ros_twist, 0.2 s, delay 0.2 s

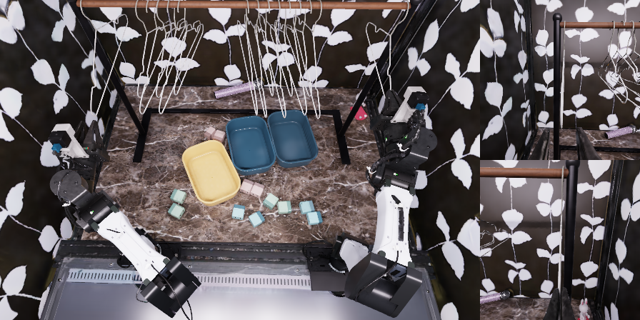R 349 -373 408, 98 1 18, 1 -100 -1, 3. L 242 404 389, 97 6 22, 6 -100 1, 26. Camera -170 9 961, 49 1 -87, 3 -100 0

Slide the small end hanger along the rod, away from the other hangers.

right_twist: {linear: {x: -0.026, y: 0.006, z: -0.012}, angular: {x: 0.00, y: 0.03, z: 0.04}}
right_gripper: {position: 0.025}
left_twist: {linear: {x: -0.034, y: -0.047, z: 0.008}, angular: {x: 0.05, y: -0.12, z: 0.27}}
left_gripper: {position: 0.019}
